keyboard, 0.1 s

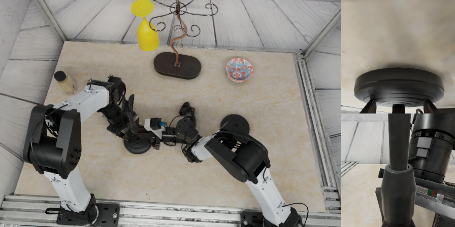R -116 741 266, -100 -2 6, 6 0 100, 16. L -137 795 280, 38 89 -26, 55 1 84, 52. Camera 829, 1 91 42, 100 -1 0

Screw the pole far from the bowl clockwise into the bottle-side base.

R> w1 i1 e5 x16
